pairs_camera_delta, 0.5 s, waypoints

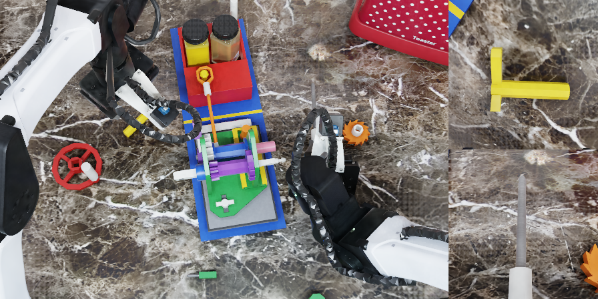R 154 -2 856, 2 -60 80, 100 2 -2, 14. L -161 -84 862, 3 36 93, -65 71 -26, 64. Camera 853, -1 -36 -93

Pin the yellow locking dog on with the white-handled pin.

R: position x=+5 y=+19 z=-30 rotation rx=-6.0 ry=+1.7 rz=-24.3 grip=-14 | L: position x=+2 y=-7 z=-29 rotation rx=+4.8 ry=-9.1 rz=-28.3 grip=-41
